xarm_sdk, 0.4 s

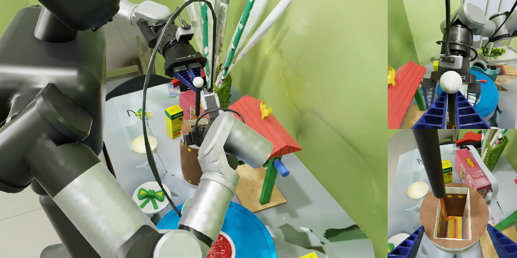R 327 35 244, -7 82 -57, 100 9 0, 92. L 309 69 380, 22 -96 -18, -97 -22 1, 13. Camera 169 -611 851, 14 73 -67, 98 -19 0
right.set_servo_cartesian([327.5, 35.5, 243.9, 179.8, -55.4, 95.1])
right.set_gripper_position(754)
left.set_servo_cartesian([308.7, 68.5, 379.9, 176.2, -79.4, -73.4])
left.set_gripper_position(105)

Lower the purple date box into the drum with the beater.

right.set_servo_cartesian([327.6, 35.4, 243.8, 179.9, -55.4, 94.9])
right.set_gripper_position(759)
left.set_servo_cartesian([314.3, 70.0, 435.4, 183.1, -79.2, -88.3])
left.set_gripper_position(0)
